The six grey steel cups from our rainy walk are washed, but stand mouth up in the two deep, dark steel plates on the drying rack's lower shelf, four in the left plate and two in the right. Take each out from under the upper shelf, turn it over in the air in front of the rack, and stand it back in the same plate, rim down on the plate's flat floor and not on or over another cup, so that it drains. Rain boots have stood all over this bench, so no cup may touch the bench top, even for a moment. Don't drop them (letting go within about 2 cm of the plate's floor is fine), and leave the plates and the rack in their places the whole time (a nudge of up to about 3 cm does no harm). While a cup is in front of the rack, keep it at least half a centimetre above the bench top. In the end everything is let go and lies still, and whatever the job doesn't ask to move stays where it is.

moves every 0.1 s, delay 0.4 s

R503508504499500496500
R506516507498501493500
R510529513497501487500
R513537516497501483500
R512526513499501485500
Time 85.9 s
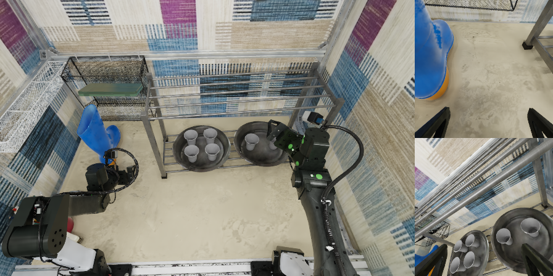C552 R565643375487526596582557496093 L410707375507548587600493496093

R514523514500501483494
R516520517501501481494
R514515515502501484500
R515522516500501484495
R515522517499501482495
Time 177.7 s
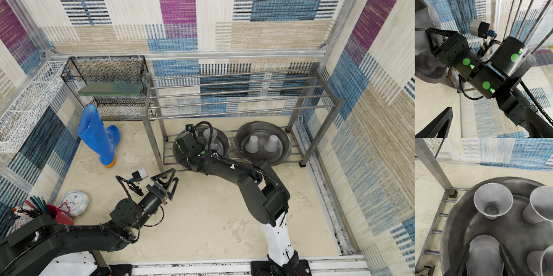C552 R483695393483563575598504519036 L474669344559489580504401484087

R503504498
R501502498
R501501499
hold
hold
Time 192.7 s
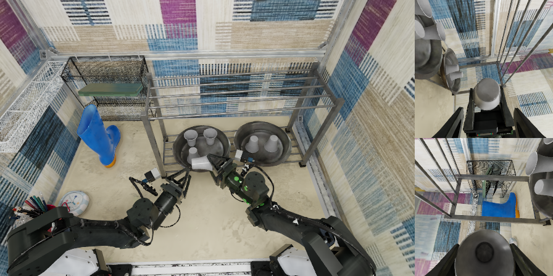C552 R502665356427496568499600505062 L485666344555489583502401486059

R500502501
R500502501
R500502501
R500502501
R500502501 L505499508
R500502501 L509498515
R500502501 L511497517
L514500516
R500502500 L514503512
L513505512499502502500
L511505511498502502500
L509505509498502502500
L509505508
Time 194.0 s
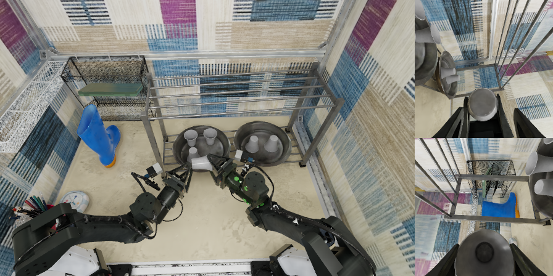C552 R502665356427496568499600505062 L487663348554487583501401485059

L510506508
L511506510
L510506509
L508506507
L506506504
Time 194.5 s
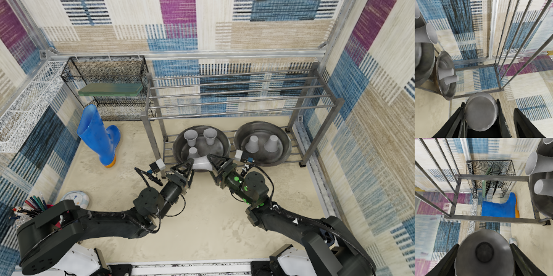C552 R502665356427496568499600504062 L489662351555487583500401485059

L505507503
L505507503
L505506503
L504505503
L503503502
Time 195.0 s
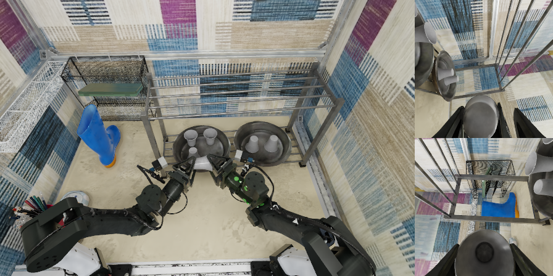C552 R502666356427496568499600504062 L491662353555488583501401485059

hold
hold
hold
hold
L500500500500500500494
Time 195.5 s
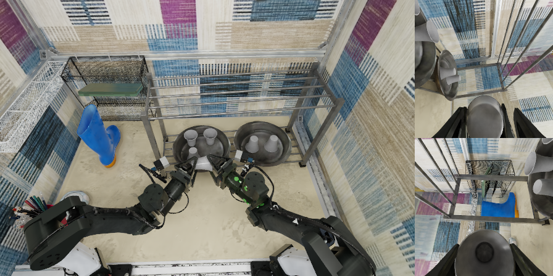C552 R502666356427496568499600504062 L492664354556490582502401486059

L500500500500500500494
L500500500500500500488
L500500500500500500488
L500500500500500500488
L500500500500500500488
L500499500501500500488
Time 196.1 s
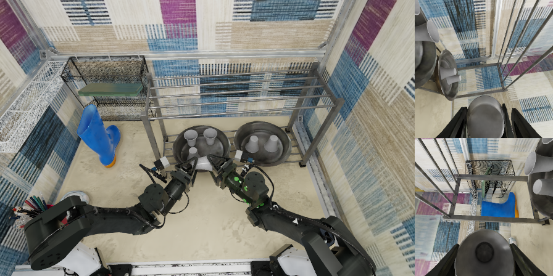C552 R502666356427496568499600504062 L492664354556490582502401486052

L500497499501500499488
L499497499501500499494
L499497499501500499494
L500497499501500499494
L500497499501500499504
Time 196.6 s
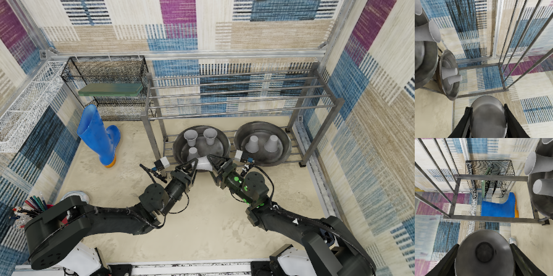C552 R502666356427497568499600504062 L492665354556491582503401487036

L499497499
L500497500
L500497500
L499497500
L499497500
L500498499
L500498500
L499498500
L499498500
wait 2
R500500500499500500525
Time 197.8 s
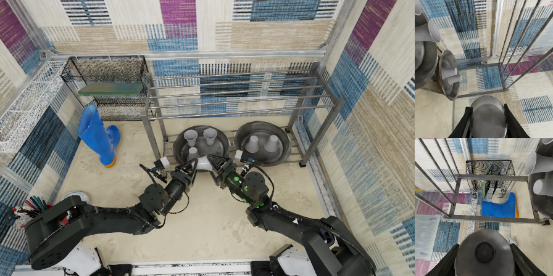C552 R502666356427496568499600504062 L492665354556491582503401487036

R500501500499500500525
R500501500499500500516
L500505500
L501506500498500502500
L501506500498500503500
R507491493502500501500 L501506500498500502500
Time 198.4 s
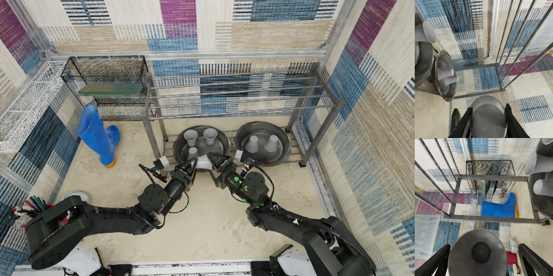C552 R503666356427496569499600504085 L492663354556488582501401485036

R513481485505500503500 L501506500
R520484480505500503500 L494495500501499503500
R522494479503500501500 L487484499503498504500
R519501483501500500500 L487485504504495511500
R516502485501499500500 L489488508504493516500
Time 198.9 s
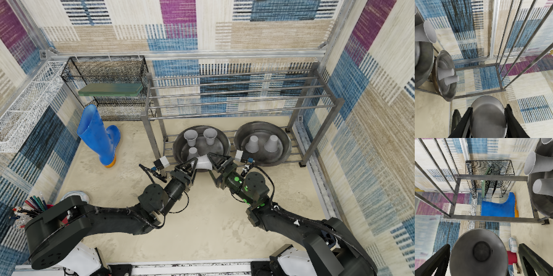C552 R503664355427496568498600505086 L492663354556488582501401485036

R507515496496499497500 L499511513501493523500
R500529505491499495500 L506528518498493527500
R497528508491499495500 L505526514498495521500
R498521506493500496500 L505527516498495523500
R501510503497500498500 L504523517498495525500
